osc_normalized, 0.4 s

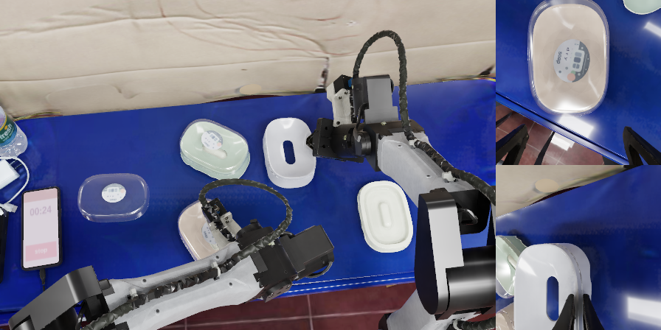R 384 -172 65, 42 42 -80, -3 -88 -48, 10. L 172 -9 77, 35 18 -92, 46 -89 0, 92. Camera -27 -8 932, 40 -4 -92, -10 -100 0

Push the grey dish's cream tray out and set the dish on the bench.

[0.002, -0.002, -0.058, 0.005, -0.003, 0.002, 1.00, -0.001, 0.001, 0.003, 0.000, 0.000, 0.000, -0.99]
